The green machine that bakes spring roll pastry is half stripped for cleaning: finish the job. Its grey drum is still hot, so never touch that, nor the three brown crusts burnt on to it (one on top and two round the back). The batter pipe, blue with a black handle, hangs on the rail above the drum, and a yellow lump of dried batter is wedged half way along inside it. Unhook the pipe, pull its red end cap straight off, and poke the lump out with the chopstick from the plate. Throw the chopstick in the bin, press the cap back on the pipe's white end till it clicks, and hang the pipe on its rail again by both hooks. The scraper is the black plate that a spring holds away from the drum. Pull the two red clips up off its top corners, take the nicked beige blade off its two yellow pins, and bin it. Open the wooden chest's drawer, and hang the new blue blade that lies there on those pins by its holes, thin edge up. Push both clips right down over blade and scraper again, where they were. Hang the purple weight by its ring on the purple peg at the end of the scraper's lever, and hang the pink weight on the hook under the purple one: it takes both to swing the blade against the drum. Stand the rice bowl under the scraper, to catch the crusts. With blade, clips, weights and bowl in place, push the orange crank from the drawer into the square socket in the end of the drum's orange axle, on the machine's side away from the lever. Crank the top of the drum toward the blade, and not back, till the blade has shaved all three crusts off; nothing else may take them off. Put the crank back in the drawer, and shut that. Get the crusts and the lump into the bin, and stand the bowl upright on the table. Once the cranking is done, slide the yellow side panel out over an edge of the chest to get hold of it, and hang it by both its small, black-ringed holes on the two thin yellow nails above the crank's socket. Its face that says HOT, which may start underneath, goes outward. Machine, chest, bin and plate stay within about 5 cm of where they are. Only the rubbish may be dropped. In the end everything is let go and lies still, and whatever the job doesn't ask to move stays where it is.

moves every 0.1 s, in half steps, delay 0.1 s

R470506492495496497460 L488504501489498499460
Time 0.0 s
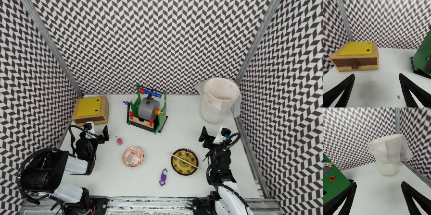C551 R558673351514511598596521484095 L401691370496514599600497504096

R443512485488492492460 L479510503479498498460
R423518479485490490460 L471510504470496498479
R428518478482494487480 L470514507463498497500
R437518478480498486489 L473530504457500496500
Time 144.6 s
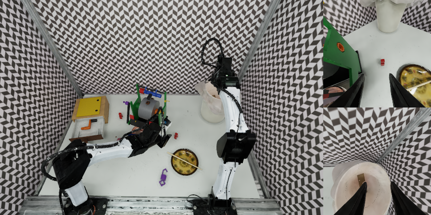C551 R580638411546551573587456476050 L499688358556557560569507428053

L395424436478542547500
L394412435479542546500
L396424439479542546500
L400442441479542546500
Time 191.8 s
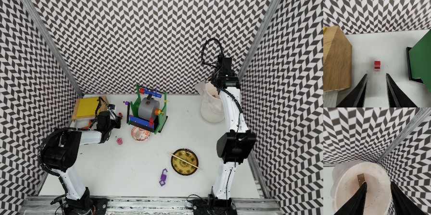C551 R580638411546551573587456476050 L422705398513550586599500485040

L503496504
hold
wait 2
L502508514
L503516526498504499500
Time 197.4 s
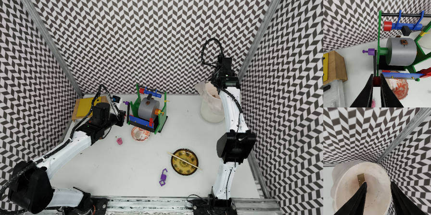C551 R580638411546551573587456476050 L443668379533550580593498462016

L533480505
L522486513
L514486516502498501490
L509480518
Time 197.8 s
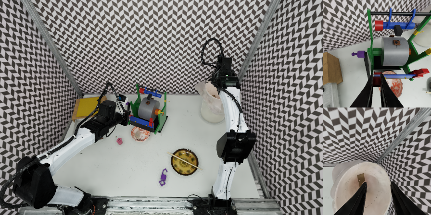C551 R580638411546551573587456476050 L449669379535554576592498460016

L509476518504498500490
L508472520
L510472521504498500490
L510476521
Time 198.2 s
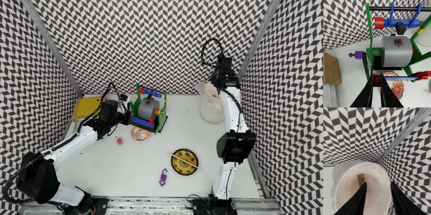C551 R580638411546551573587456476050 L449671381534556576592498460016

L511478523
L507478517
L507476513
L504474509507498499490
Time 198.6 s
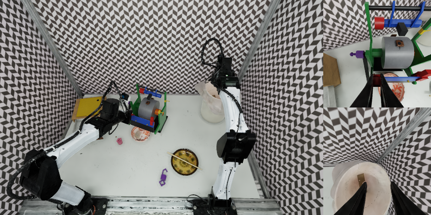C551 R580638411546551573587456476050 L450671382534557575592498460016

L504474509507498499490
L504474509507498499490
L504474509507498499490
L504474509507498499490
L504476509
L504482506
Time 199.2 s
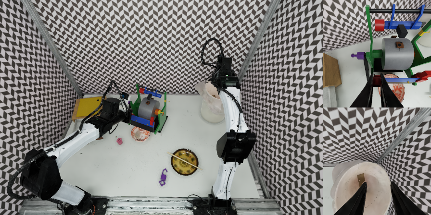C551 R580638411546551573587456476050 L450670383533556576592499461016

L502492501
hold
hold
hold
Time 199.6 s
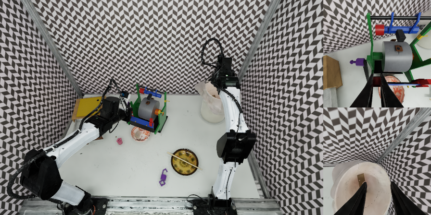C551 R580638411546551573587456476050 L451668384533554577592499461016

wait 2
L503502495
L505504494497504501490
L504504493
L501504494
L501504494
L501504494
L501504494
L500504496
L500504496
L500504496
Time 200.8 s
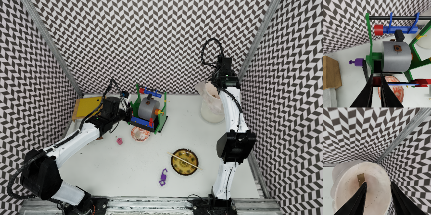C551 R580638411546551573587456476050 L451668384533554577592499461016

hold
hold
hold
hold
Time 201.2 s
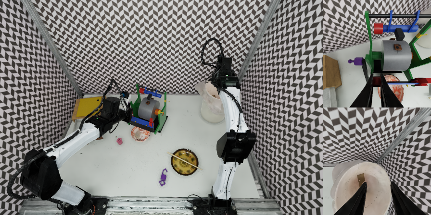C551 R580638411546551573587456476050 L451668383534555576592499460016

hold
L501504498
L500508496
L500514496497500501490
L502518496
L501518498497500501490
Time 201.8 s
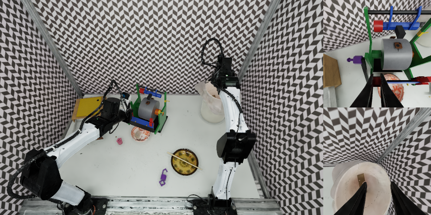C551 R580638411546551573587456476050 L451670383533556576592499460016

L501524498495500502490
L501526498495500502490
L501532498494500504490
L500540496491500504490
L499548493488500505490
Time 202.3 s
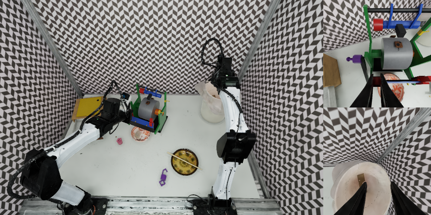C551 R580638411546551573587456476050 L451670383533556576592499460016

L497554492486500506490
L496562489483500507490
L495566488482500509490
L494570486479500510490
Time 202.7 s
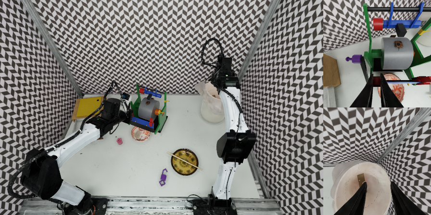C551 R580638411546551573587456476050 L451671383533556576592499460016

L493570483479500510490
L491574482477500511490
L490578479477500511490
L491580478476500512490
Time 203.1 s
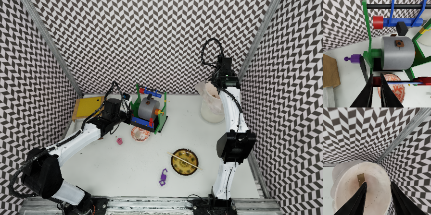C551 R580638411546551573587456476050 L451672383533557575592499460016

L489578477476500512490
L489570477477500511490
L488564479479500510490
L490562479479500510490
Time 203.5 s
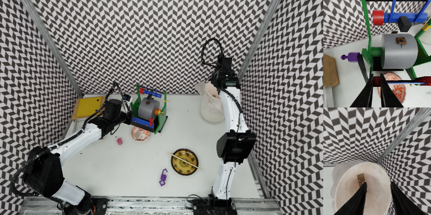C551 R580638411546551573587456476050 L451674383533558574592499460016

L491562478479500510490
L490562479479500510490
L490556479479500510490
L490546479482500509490
L490542479485500508490
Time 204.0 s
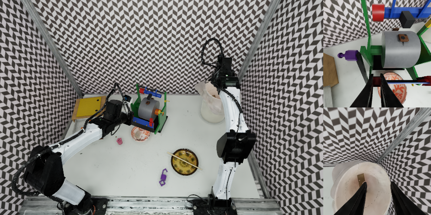C551 R580638411546551573587456476050 L451676383532560573592499460016

L490542479485500508490
L492532485488500505490
L494522490491500504490
L497510496496500503490
L500500500500500500490
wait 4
L498502499500500500526
L498502499500500500526
L500500500500500500521
L504490506
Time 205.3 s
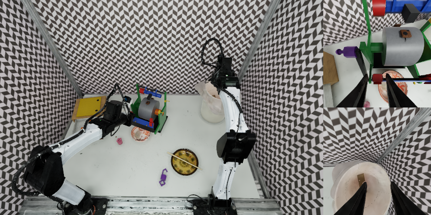C551 R580638411546551573587456476050 L451678382531562572592500460040

L504490504
L504490504
L504490504
L504490504
L504490504
L504490504
L504490504
L504490504
L504490504
L503490504
L503490504
L503490504
L502490505
L502490505
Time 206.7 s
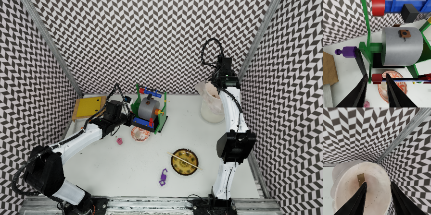C551 R580638411546551573587456476050 L451678382532562572592499460040

L502490505
L499492506
L499492506
L499492506
L499492506
L499492506
L498494504
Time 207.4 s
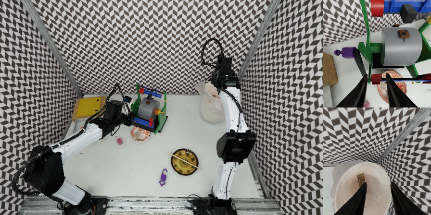C551 R580638411546551573587456476050 L451678382532562572591499459040

L498494504
L498496504
L499496502
hold
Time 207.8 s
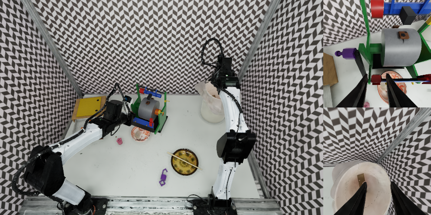C551 R580638411546551573587456476050 L451677382533561572591499459040

hold
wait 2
L495488488
L488476479
L483460462
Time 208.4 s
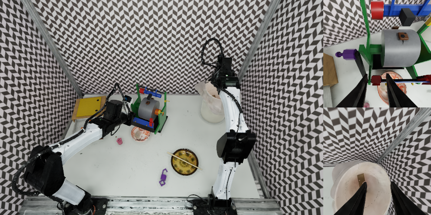C551 R580638411546551573587456476050 L451677382533561572591499459040

L477444448
L479454452500500500512
L487476460497498501512
L508514448489498504507
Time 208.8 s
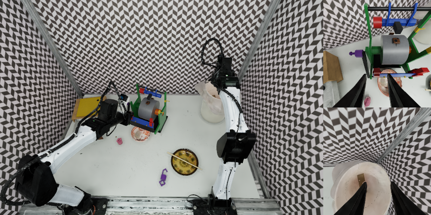C551 R580638411546551573587456476050 L449667378534557575591499459052

L525540432484496505500
L533550416481494506500
L515540434486492506500
L508538439487488504500
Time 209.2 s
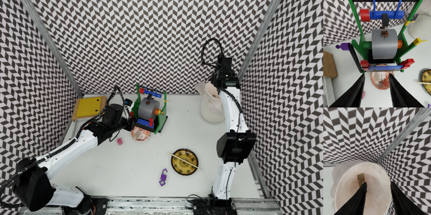C551 R580638411546551573587456476050 L457672368535562570590499456052

L509540437488484505500
L515548425486484506500
L511540438487488507500
L504538444487486507500
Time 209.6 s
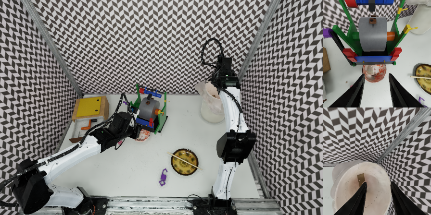C551 R580638411546551573587456476050 L462676360533565568590498457052

L504540439487484507500
L510550427485484508500
L505544437487488507500
L499546444487484509500
